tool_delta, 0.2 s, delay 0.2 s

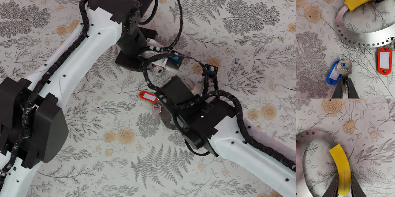R 117 738 131, 10 94 32, 95 -1 -30, 19. L 8 727 244, 36 92 -18, -43 -1 -90, 7. Camera 753, 1 98 21, 100 -1 0

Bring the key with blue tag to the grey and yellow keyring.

R500500500500500500496 L507497506500503510495
